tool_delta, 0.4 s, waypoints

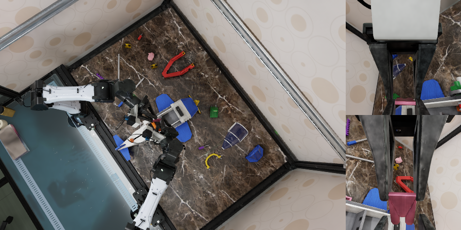R -50 1078 133, -25 38 89, 63 -63 45, 33. L -88 1053 149, 74 35 -57, -64 64 -42, 21. Camera 1346, 0 99 15, 100 0 0

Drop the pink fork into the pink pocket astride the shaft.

R502500452499501500501 L497499500501498500479
